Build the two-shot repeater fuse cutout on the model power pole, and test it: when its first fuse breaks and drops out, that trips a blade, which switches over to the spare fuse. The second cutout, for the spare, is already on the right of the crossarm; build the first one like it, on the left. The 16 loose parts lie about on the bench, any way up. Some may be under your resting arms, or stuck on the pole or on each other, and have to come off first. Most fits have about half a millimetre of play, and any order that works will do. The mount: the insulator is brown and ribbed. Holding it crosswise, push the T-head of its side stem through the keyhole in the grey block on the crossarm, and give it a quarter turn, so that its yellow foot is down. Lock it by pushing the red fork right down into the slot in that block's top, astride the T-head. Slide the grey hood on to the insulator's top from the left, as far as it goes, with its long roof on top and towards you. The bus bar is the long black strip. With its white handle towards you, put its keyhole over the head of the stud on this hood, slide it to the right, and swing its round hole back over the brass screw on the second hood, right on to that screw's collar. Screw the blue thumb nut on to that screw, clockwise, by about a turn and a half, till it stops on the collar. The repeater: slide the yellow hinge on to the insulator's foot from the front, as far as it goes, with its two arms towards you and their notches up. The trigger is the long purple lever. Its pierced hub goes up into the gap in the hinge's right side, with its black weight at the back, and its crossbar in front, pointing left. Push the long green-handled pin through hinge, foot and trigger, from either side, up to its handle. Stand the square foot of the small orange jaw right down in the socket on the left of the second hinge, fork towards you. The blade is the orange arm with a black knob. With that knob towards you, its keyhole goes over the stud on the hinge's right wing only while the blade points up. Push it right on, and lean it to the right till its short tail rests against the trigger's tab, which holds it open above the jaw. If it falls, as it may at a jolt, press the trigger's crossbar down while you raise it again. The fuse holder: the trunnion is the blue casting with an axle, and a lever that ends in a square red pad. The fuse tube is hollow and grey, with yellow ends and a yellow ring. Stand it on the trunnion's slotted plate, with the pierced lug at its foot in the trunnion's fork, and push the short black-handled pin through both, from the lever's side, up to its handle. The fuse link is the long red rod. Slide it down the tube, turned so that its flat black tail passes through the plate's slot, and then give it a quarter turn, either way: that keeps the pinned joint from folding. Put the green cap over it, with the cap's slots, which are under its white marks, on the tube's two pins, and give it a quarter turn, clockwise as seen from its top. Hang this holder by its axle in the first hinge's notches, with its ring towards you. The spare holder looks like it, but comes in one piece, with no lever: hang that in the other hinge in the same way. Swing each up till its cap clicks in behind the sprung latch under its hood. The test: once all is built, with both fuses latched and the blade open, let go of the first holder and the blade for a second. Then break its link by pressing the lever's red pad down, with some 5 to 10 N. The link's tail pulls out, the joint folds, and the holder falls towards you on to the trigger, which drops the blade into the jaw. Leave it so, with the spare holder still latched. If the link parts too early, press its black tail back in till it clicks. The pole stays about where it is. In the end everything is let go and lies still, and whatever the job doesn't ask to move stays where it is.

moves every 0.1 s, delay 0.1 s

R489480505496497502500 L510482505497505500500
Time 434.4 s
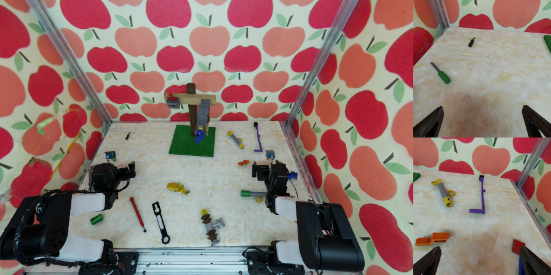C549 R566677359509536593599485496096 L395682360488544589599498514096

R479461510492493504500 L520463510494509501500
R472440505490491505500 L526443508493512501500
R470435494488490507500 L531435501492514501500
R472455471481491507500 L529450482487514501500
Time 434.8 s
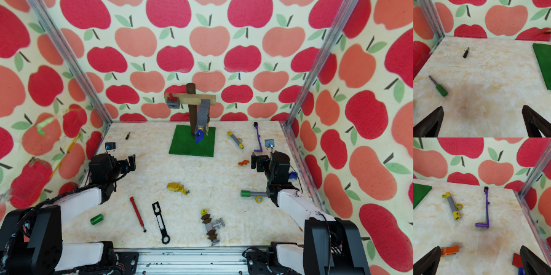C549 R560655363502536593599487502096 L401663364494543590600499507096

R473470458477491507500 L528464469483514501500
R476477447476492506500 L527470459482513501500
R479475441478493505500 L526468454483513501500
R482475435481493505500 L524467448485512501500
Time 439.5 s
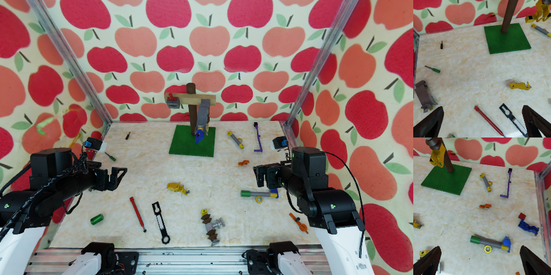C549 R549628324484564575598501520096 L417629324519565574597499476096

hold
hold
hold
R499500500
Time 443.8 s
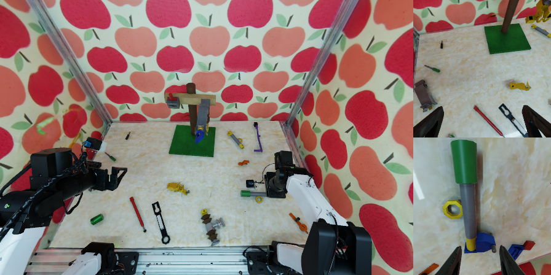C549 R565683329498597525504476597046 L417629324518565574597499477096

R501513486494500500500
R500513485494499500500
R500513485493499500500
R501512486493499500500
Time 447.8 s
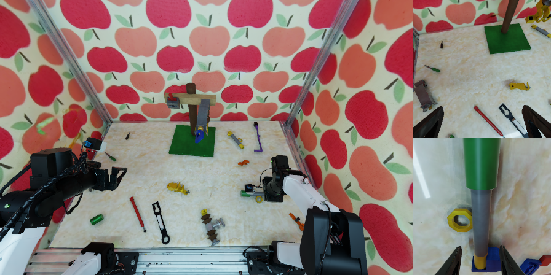C549 R565692326498598518503482598046 L417629324518565574597499477096

R499512500
R499512499
R498512499
R498511498
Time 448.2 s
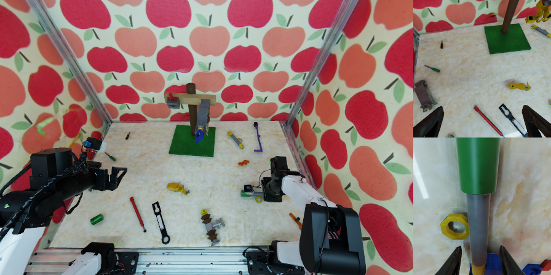C549 R565694327498598519503481598046 L417629324518565574597499477096

R498509498
R499506497
R499504497
R499504495
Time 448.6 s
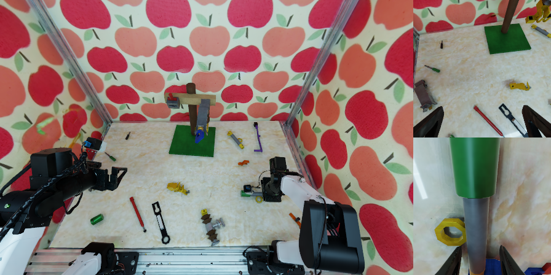C549 R565696328498598519503481598046 L417629324518565574597499477096

R498504495
R498504495
R499504495
R499504495
R498504495
R499504495
R499504495
R499504495
R499504495
R499504495
R499504495
R499503496
R499502498
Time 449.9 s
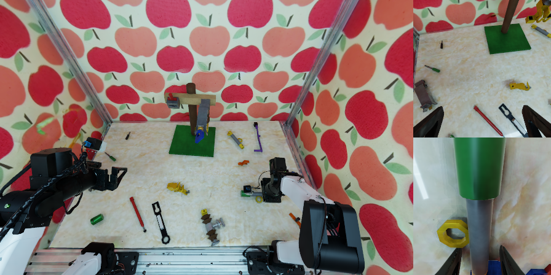C549 R565696327498598518503482598046 L417629324518565574597499477096

hold
hold
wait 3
R499500499500500501460
R499500500500500501460
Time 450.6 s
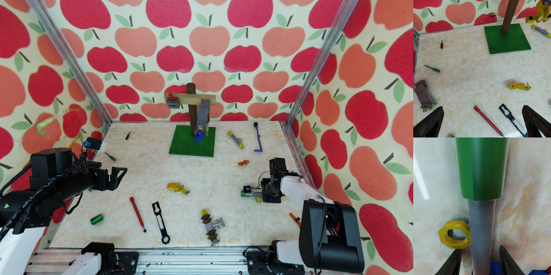C549 R565697327498598518503482598026 L417629324518565574597499477096

R499500500500500501474
R499500500500500501481
R499500500500500501481
R499500500500500501481
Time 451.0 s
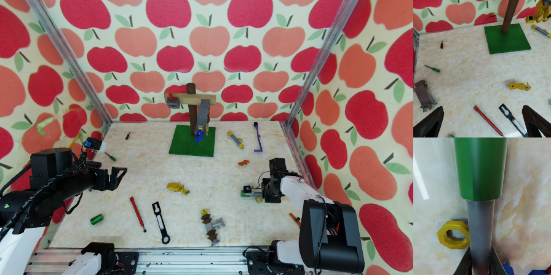C549 R565697327498598518503482598020 L417629324518565574597499477096

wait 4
R499491500 L509502512502504500460
R500482500 L518504524504507500460
R500473500 L525505535506510500460
R500474502 L518509530504507501472
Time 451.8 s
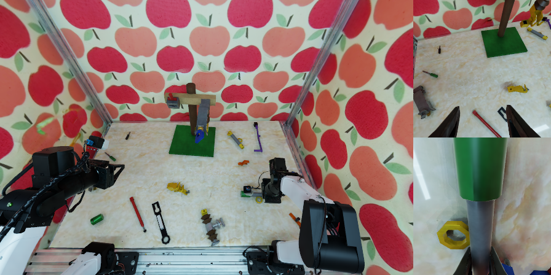C549 R564696326497599515503485599020 L422628328523562575596500471048

R499470507504499500490 L520511530504507501481
R498470509504499501490 L524509529506508500495
R496466510505499501490 L531508531508510500500
R498471510505500501490 L522507525507507500500
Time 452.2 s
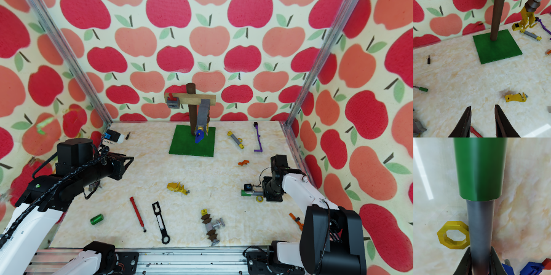C549 R564690326496599516503484599020 L429631337530560574593501462029

R490477516509500504490 L524509524507507500500
R482483523511499508490 L528509523508508499500
R476485531514498511490 L535512526508510499500
R481485529513499509490 L525511521506508500500
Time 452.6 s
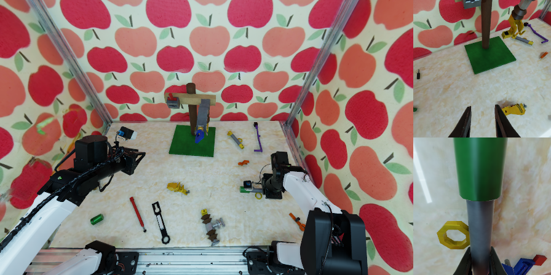C549 R560687329490598519504481598020 L438634343537555575589502454029

R479484532515499510490 L527510518506507499500
R476484534515498511490 L532510516508509499500
R471483537516497513490 L541514516508511499500
R477485531514498510490 L528514514506508499500
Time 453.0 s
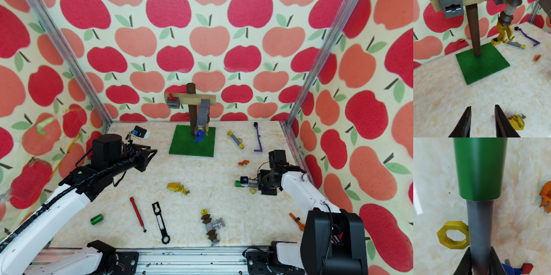C549 R554686335480594528505473596020 L448637348545550574584504446029

R476482531514498511490 L528513511506507499500
R474479531515497513490 L532511509508508498500
R469478533516496515490 L542516508508511497500
R476480528514497512490 L530515506506508498500
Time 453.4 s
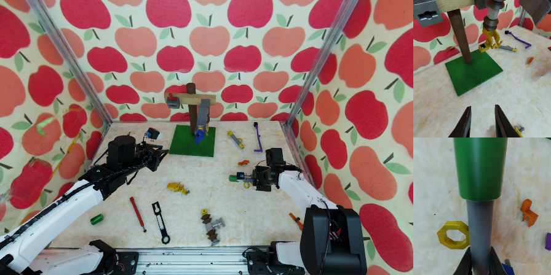C549 R548684340470589535507466594020 L459641351552545572579506439029

R474479529514496512490 L529514504506507498500
R472477529514496513490 L533511501508509497500
R468476531516495515490 L542516498508511497500
R474477527514496512490 L529517499505508498500
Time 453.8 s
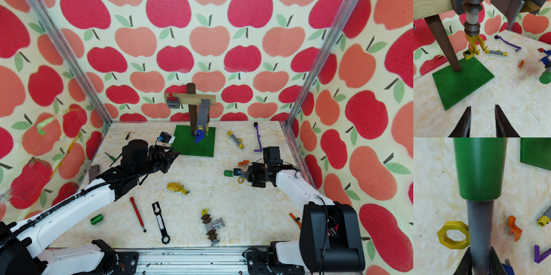C549 R542682344461583539508461592020 L468644351559540570574508434029

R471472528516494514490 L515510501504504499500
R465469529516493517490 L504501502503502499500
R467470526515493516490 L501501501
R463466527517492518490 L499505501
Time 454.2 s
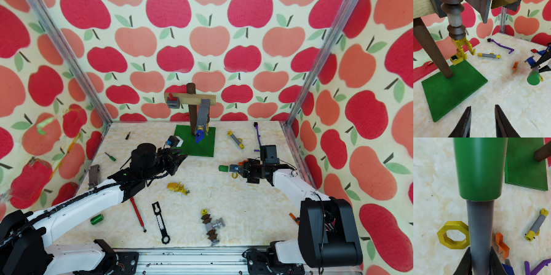C549 R533679350448573544509454588007 L474646351563537569571509430029

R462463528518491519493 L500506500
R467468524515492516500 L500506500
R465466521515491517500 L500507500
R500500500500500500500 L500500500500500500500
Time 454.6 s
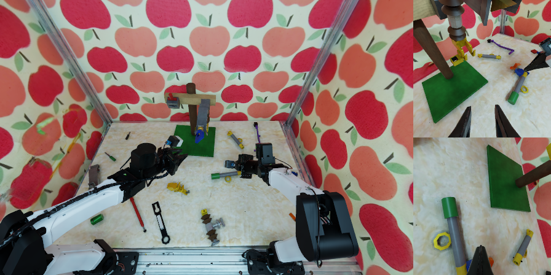C549 R524674355435560546511447584000 L474646351563537569571509430029

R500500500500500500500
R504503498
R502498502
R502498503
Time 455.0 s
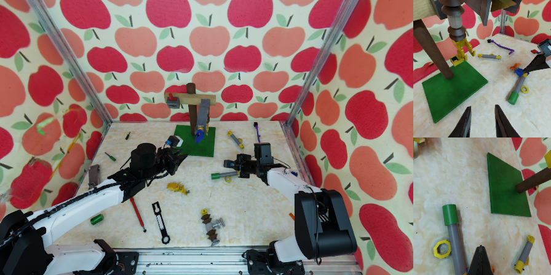C549 R523674354434560545510448585000 L474646351563537569571509430029

R502498503
R502503504498502492540
R503509506494503486540
R506511508491504480532
R507509508491504477507
